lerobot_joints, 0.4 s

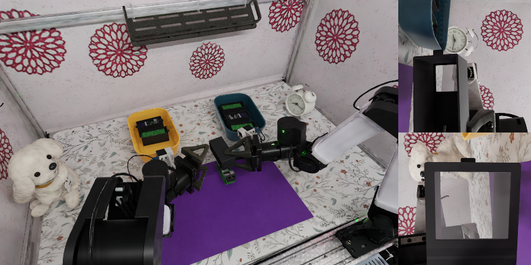R joints 30 103 33 58 -41 84, 307 -5 116, 32 93 -17, -8 -16 -98, 41. L joints -20 95 24 67 42 -86, 312 75 137, 47 -88 -8, 3 -8 100, 84. Camera -80 239 651, 67 -25 -69, -36 -93 0
{"right_j1.pos": 30.0, "right_j2.pos": 102.5, "right_j3.pos": 33.3, "right_j4.pos": 57.8, "right_j5.pos": -41.0, "right_j6.pos": 84.1, "right_grip.pos": 44, "left_j1.pos": -20.3, "left_j2.pos": 95.1, "left_j3.pos": 23.6, "left_j4.pos": 67.0, "left_j5.pos": 41.5, "left_j6.pos": -85.8, "left_grip.pos": 91}

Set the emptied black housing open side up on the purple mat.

{"right_j1.pos": 29.4, "right_j2.pos": 107.9, "right_j3.pos": 32.6, "right_j4.pos": 76.7, "right_j5.pos": -42.3, "right_j6.pos": 91.5, "right_grip.pos": 0, "left_j1.pos": -21.0, "left_j2.pos": 98.5, "left_j3.pos": 23.7, "left_j4.pos": 75.5, "left_j5.pos": 40.4, "left_j6.pos": -90.4, "left_grip.pos": 91}
